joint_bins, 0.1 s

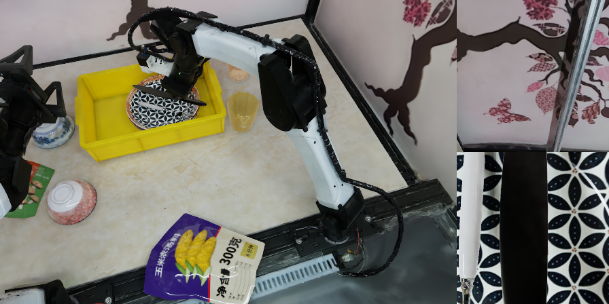R joints 29 131 116 -56 -9 -21, 444 -32 85, 20 29 -94, 78 -62 -2, 14. L joints -8 73 37 37 12 -92, 405 214 280, 94 -34 3, -1 4 100, 91. Camera -112 -12 711, 48 -15 -87, -29 -96 0

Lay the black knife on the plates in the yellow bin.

128 128 128 128 128 128 81 128 128 128 128 128 128 254
